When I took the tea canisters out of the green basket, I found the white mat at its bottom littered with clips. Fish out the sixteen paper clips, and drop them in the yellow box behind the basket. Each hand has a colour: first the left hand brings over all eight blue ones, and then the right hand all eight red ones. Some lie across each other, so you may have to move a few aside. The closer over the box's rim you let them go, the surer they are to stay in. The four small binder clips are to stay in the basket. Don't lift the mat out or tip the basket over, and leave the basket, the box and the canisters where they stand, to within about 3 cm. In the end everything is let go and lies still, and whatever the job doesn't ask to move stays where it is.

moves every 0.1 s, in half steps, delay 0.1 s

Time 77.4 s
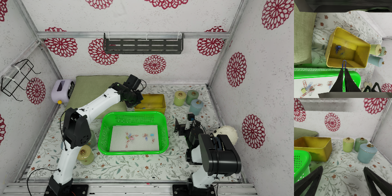C549 R553688374492518598600499508093 L489683401533583545585454523006

L538510563531514493514
L529504543523508493509
L525506533515504494507
L519512527511502496500
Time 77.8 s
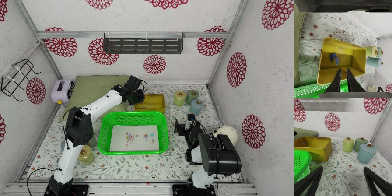C549 R553688374492518598600499508093 L491683406537578551586450514015

L517512523509502496500
L517512523507502497500
L513514519506500498500
L509510514
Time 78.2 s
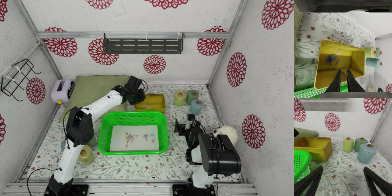C549 R553688374492518598600499508093 L492685408537577552586450512015

L508496510
L507484506505500496500
L504484505
L503486501
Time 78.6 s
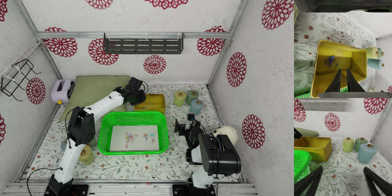C549 R553688374492518598600499508093 L493686409538576553585449512015

L500490500
L499494498
L499496498
L499496498
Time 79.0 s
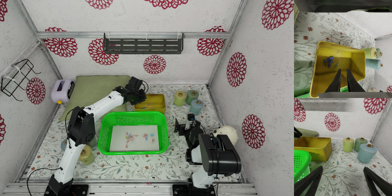C549 R553688374492518598600499508093 L493685409538575554585448512015

L499496498
L499496498
L499496498
L499496498
L499496498
L499496498
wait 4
L495486487500502504500
L492474478498504507500
L476452436499516520500
L461428401499526530500
L450444367496538542500
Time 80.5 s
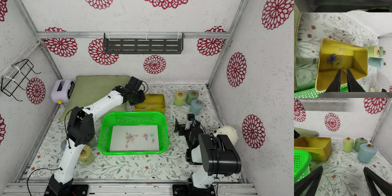C549 R553688374492518598600499508093 L490682404535579550589455510015

L448476344494548551500
L446552345489552555500
L446610356486550559500
L440634369485548557500
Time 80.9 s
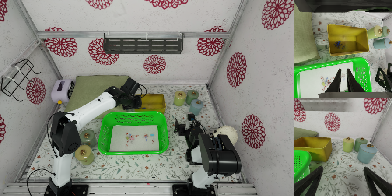C549 R553688374492518598600499508093 L484680381528587540596475488015

L439626378489548551500
L449612397497540537500
L460602417503534525500
L481576456506522511500
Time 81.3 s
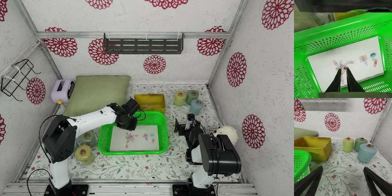C549 R553688374492518598600499508093 L474701361512596527595497469015

L496558484508512504500
L507526506510506498500
L505514509507502497500
L500514500
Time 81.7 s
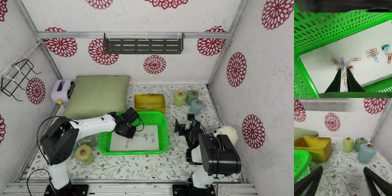C549 R553688374492518598600499508093 L474706359513595529594498465015

L495516493
L492518490
L490518491
L492514490
